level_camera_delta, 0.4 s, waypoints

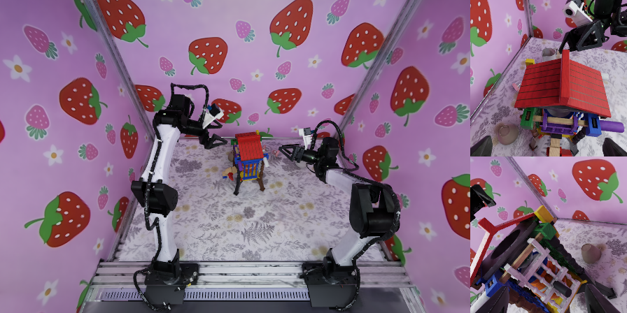R 210 628 569, -88 7 47, 41 60 69, 65. L -59 530 561, 85 47 23, 25 1 -97, 94. Camera 882, -1 77 64, 100 1 0

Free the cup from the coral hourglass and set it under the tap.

R535512502498500475501 L477574541488490509501
